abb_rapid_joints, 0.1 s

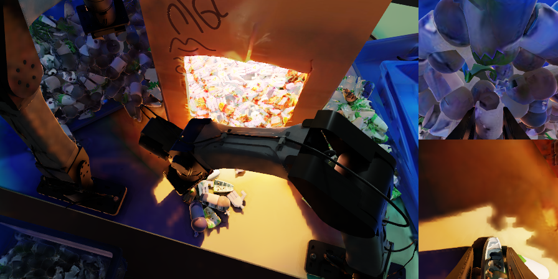R joints 77 118 79 -42 3 21, 99 83 14, 8 12 -99, 83 -56 0, 39. L joints 3 98 79 -57 -13 -33, 365 368 138, 22 24 -94, 62 -79 -6, 31. Camera -113 -30 717, 41 12 -90, 27 -96 0
T_ROB_R: MoveAbsJ [77.2,118.5,78.6,-42.1,3.0,21.1], vmax, fine, tool0;
T_ROB_R: g_MoveTo 39.0;
T_ROB_L: MoveAbsJ [3.1,98.2,79.1,-56.7,-13.2,-32.8], vmax, fine, tool0;
T_ROB_L: g_MoveTo 30.9;

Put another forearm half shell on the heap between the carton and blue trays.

T_ROB_R: MoveAbsJ [76.9,118.8,78.6,-41.8,3.2,22.2], vmax, fine, tool0;
T_ROB_R: g_MoveTo 32.7;
T_ROB_L: MoveAbsJ [2.8,98.2,78.9,-56.9,-13.3,-32.9], vmax, fine, tool0;
T_ROB_L: g_MoveTo 46.3;
